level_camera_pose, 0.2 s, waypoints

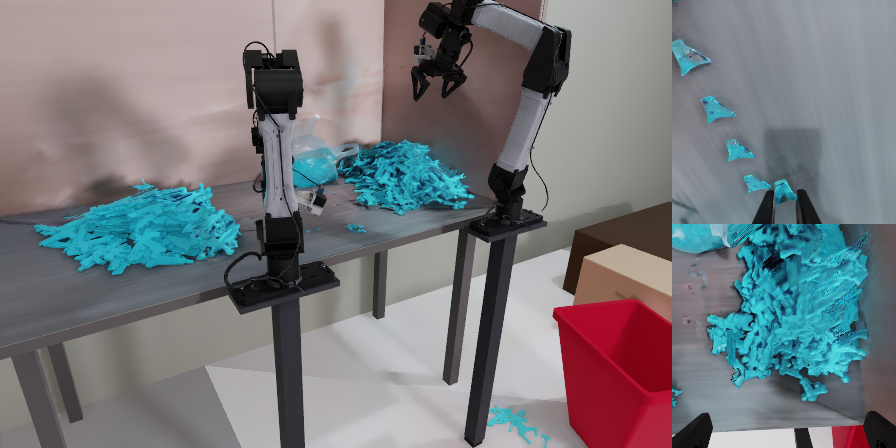R 260 193 1336, -21 90 39, 88 0 48, 95. L -137 475 1048, 0 100 7, 20 7 -98, 15. Camera 505, 0 40 92, 100 0 0
R565548584479590539588500548095 L466619512500600507520507402015

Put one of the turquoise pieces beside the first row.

L466620511500600504518504402013
